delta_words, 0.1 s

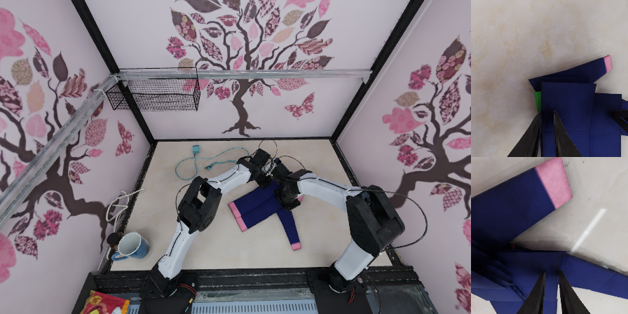R 217 767 352, 3 100 9, 46 7 -88, 21. L 156 743 469, 53 81 26, 49 -4 -87, 20. Camera 799, -1 77 64, 100 1 0

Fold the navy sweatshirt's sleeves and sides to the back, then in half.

R right 1 down 1 near 3 tipaway 0 close 5 L right 1 down 5 away 1 tipaway 0 close 5
